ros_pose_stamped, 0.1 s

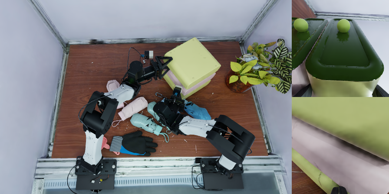R 351 -112 98, 89 -38 -25, -37 -93 8, 0. L 467 -59 191, 41 -91 -1, 3 0 100, 73. Camera 15 45 927, 35 1 -93, -1 -100 -2
right_pose: {position: {x: 0.3507, y: -0.1121, z: 0.0980}, orientation: {x: 0.782, y: -0.124, z: 0.592, w: 0.148}}
right_gripper: {position: 0.0000}
left_pose: {position: {x: 0.4669, y: -0.0592, z: 0.1908}, orientation: {x: 0.693, y: 0.158, z: 0.139, w: 0.689}}
left_gripper: {position: 0.0730}

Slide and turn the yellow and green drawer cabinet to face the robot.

right_pose: {position: {x: 0.3767, y: -0.1256, z: 0.1238}, orientation: {x: 0.777, y: -0.048, z: 0.626, w: 0.045}}
left_pose: {position: {x: 0.4694, y: -0.0413, z: 0.1878}, orientation: {x: 0.658, y: 0.272, z: 0.260, w: 0.653}}
left_gripper: {position: 0.0529}
